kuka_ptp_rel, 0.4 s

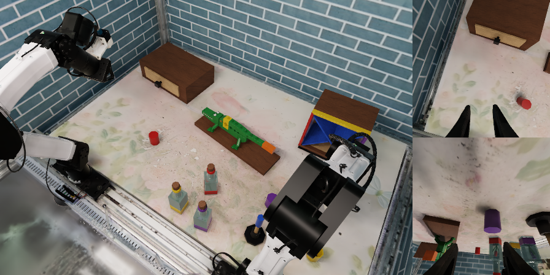R joints -10 98 65 -61 -26 69, 289 -279 87, 1 45 -89, -98 -16 -9, 59. L joints 16 58 60 -57 1 1, 250 372 226, 55 15 -82, 25 -97 -1, 29. Camera -164 -296 817, 51 35 -78, 57 -82 0

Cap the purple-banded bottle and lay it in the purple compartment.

R: PTP_REL {A1 0.04, A2 -0.30, A3 -0.30, A4 0.12, A5 0.03, A6 0.25}
R: GRIP(59.2)
L: GRIP(30.0)
